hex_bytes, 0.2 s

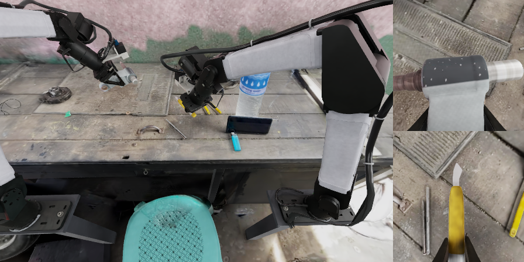R -19 418 454, -33 88 35, 75 3 66, 17. L -299 370 566, 49 83 26, 46 2 -89, 52. Camera 502, 2 77 64, 100 -2 0

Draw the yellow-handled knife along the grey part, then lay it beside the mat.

85987B88D79C77B89AFFF7C371B81E8427E77A0E10
